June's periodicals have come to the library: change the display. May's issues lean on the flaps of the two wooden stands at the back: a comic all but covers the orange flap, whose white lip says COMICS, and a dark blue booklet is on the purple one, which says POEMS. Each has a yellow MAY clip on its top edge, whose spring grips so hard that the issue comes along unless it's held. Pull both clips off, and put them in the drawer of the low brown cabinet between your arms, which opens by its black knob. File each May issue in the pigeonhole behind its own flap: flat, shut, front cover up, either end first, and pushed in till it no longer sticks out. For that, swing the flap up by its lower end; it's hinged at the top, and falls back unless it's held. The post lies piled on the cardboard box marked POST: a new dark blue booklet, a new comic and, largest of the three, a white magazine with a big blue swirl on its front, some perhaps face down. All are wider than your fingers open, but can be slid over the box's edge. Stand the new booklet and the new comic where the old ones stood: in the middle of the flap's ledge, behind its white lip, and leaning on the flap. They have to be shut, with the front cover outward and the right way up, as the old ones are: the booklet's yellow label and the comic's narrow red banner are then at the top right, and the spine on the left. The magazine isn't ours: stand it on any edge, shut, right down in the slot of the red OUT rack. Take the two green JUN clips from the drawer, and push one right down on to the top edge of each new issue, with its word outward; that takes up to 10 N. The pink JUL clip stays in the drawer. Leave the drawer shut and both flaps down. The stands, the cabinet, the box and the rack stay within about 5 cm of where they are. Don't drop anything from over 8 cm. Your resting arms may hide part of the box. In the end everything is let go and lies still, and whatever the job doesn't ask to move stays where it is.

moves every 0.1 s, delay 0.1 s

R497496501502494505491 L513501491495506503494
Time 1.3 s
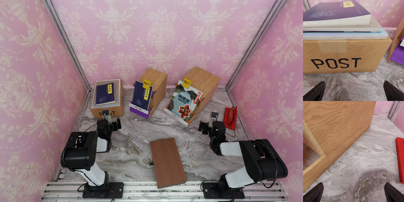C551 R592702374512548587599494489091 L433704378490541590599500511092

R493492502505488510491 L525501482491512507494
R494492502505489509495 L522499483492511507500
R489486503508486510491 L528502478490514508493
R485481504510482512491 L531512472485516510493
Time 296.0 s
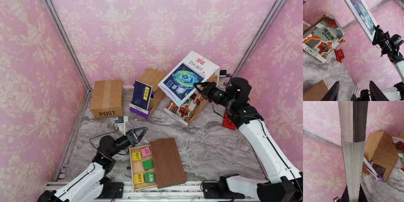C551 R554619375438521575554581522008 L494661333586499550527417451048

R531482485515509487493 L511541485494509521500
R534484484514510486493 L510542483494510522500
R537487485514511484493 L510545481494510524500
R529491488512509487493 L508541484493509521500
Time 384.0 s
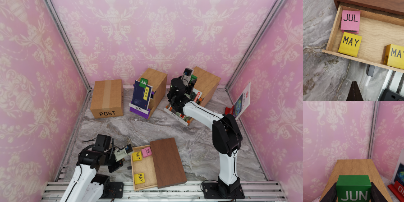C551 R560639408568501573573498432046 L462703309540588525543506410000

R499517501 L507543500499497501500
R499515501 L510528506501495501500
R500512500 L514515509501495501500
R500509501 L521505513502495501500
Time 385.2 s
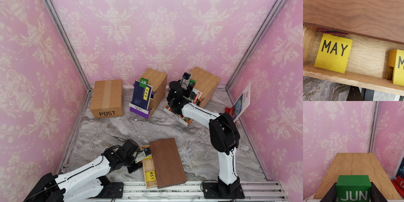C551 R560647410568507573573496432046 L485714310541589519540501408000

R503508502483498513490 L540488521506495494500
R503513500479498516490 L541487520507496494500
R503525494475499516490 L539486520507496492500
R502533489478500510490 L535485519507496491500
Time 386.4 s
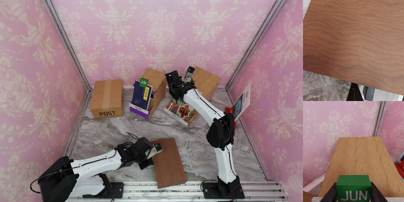C551 R560650413560536571576501435046 L496709314543587524544503410011

R503514493491500498490 L464479493499499506540
R502513493492500498490 L466474492499500506524
R502513494492500498490 L473479492498501506514
R499522493489499497490 L480493492497501506500
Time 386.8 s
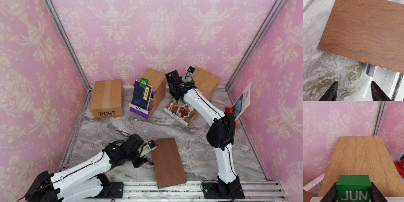C551 R560650412560537571576500435046 L488698314543586527546505411054

R497530492486498497490 L485504493497501506500
R495534491485497497490 L489509494497501506500
R494537491483497498490 L492506497499500504500
R494541490482496497490 L494505499500500503500
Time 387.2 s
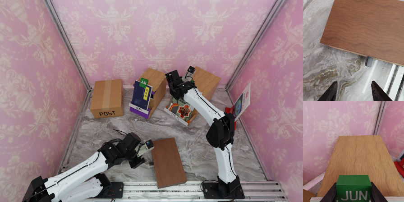C551 R560650412560538571576500435046 L486698312540588524545504411054

R493544490481496497490 L495504500
R493546490481496497490 L496504500
R493549489480495497490 L496504500
R492550490480495497490 L495504500
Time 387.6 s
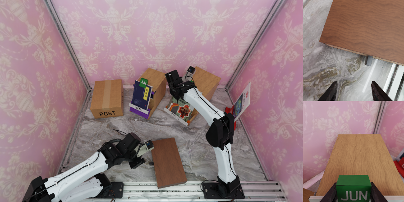C551 R560652412559541569577497436046 L486698312540588524544504410054

R493544491482496498490 L496504500
R493544491482496498490 L496504500
R493544491482496498490 L496504500
R493544491482496498490 L495504500
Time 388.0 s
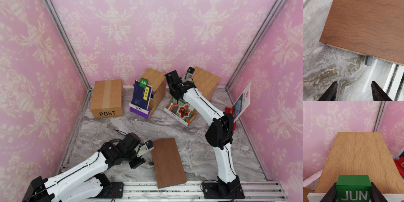C551 R560652412559541569576498436046 L486698312540588524544504410054

R493544491482495497490 L495504500
R492545490483495496490 L496504500
R491546489484495496490 L496504500
R491546489484495496490 L496504500
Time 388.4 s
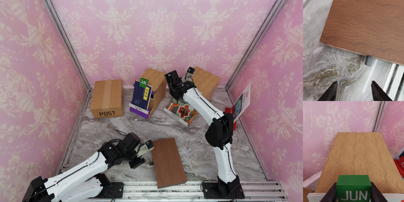C551 R560652412560540569576498435046 L486698312540588524544504410054

R491546489483495496490 L496504500
R491546490482495497490 L495504500
R491547490482495497490 L496504500
R491547490482494497490 L496504500
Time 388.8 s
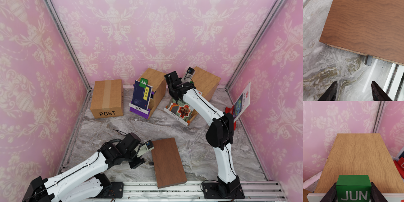C551 R560652412561539569576498435046 L486698312540588524544504410054

R491547490482494497490 L496504500
R491547490481494498490 L496504501
R491547490481495498490 L496504501
R491546490481495498490 L496504500
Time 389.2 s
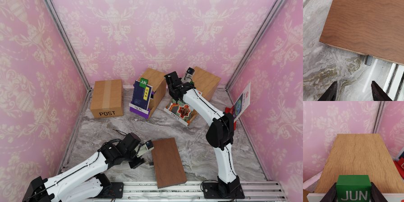C551 R560652412561538570576498435046 L486698312540588524544504410054

R491546490481495498490 L496504500
R491547490481495498490 L496504501
R491547490481495498490 L496504501
R491547490481495498490 L496504500
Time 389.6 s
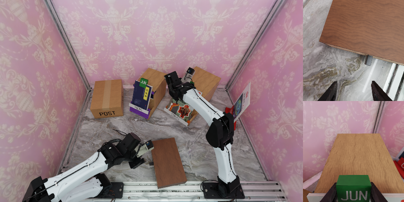C551 R560652412561539570576498435046 L486698312540588524544504410054

R491546490481495498490 L496504500
R491546490481495498490 L496504501
R491546490481495498490 L496504501
R491546490482495498490 L496504500
R491546490482495498490 L496504500
R491547490481495498490 L496504501
R491546490482495498490 L496504501
R491546490482495498490 L496504501
R491547490481495498490 L496504501
R491547490482495498490 L496504501
R491546490482495498490 L496504500
R491547490481495498490 L497504500
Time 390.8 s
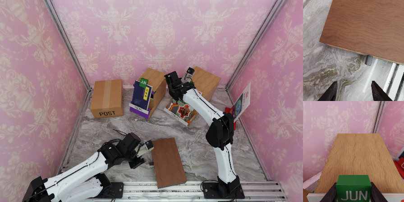C551 R560652412561539570576498435046 L485698312540589524544504410054

R491547490482495498490 L497503500
R491547490482495498490 L498503500
R491546490482495498490 L498503500
R493533492486496498490 L498503500
R496519495491497499490 L498502500
R497506498495499499490 L498502500
R499493500500500500490 L498503500
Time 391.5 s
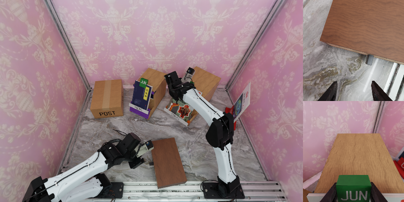C551 R560652412560539570576498435046 L485698312539589524544505410054

R500494499499500500526 L498502500
R499495499500500500526 L498502500
R498496499500499500523 L498502500
R498496498 L498502500
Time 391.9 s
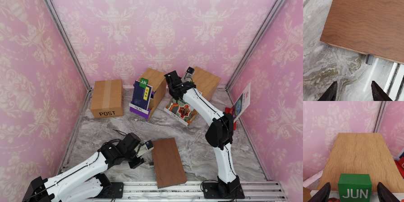C551 R559652412559540570577498436070 L485698312539589524544505410054

R499496498 L498502500
R499495497 L499502499
R491488487 L499502499
R483481477
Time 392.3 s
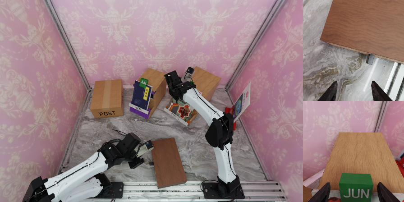C551 R559652412559541570577497436070 L485699312539589524545505411054

R483479475
R492471468502502499500
R508469462502504498500
R524461456503505498500
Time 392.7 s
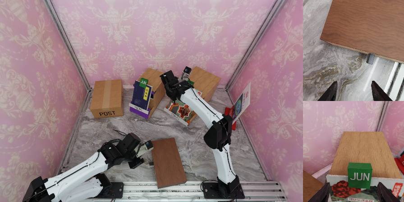C551 R553649406556542571579498439070 L484699312538589524545505411054

R533446451506504500500
R529448461507504500500
R519461475507504500500
R510481487504504498500
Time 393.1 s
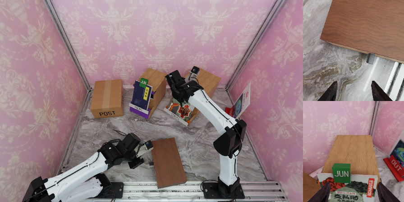C551 R560636395556541572578503438070 L484699312538589524545505411054

R506494492501503497500
R505494493501503497500
R505494493501503497500
R505494493501503497500
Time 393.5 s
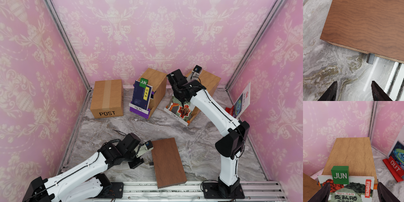C551 R560636395556541572578502437070 L484699312538589524545505411054

R505493493502503497500
R505493493502503497500
R505493494502503497500
R505493494502503497500
R505493494502503497500
R505493494502503497500
R505493494502503497500
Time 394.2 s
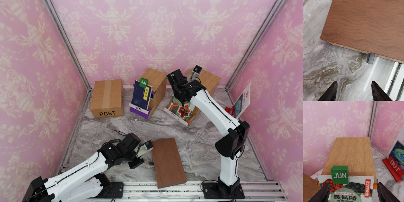C551 R560636395557541571578502437070 L484699312538589524545505411054

R504494494501502497500
R503495495
R501496496
R501497496
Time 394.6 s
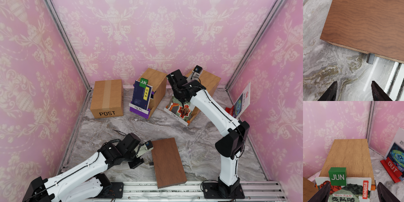C551 R561636394559539571576501436070 L484699312538589524545505411054

R500497496
R500497497
R500496497
R500496497
R500496497
R500496497
R500496497
R500496497
R500496498
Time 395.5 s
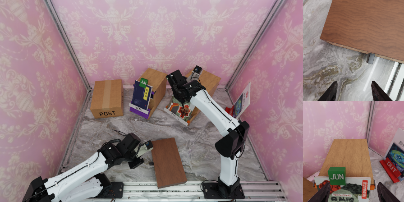C551 R561636394559539570577499436070 L484699312538589524545505411054

R501496498
R501496499
R501496499
R501496499
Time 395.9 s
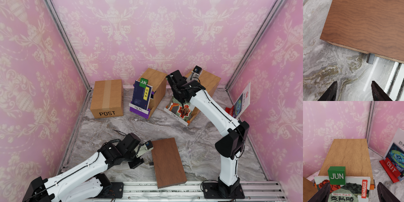C551 R561636394560539570577499436070 L484699312538589524545505411054

R501496499
R501496499
R501496499
R501496499
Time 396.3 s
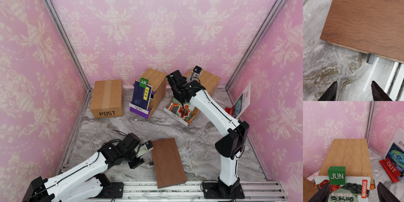C551 R561636394560539570577499436070 L484699312538589524545505411054

done
